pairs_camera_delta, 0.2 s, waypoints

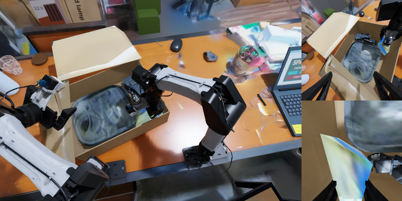R -2 54 754, -11 61 78, -40 -75 53, 50. L -293 4 544, 30 -30 91, 81 59 -7, 94. Camera 783, 0 -43 -90

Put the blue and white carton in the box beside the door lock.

R: position x=+2 y=-5 z=-8 rotation rx=+0.0 ry=-0.2 rz=-0.4 grip=+12 | L: position x=+0 y=+0 z=+0 grip=+1
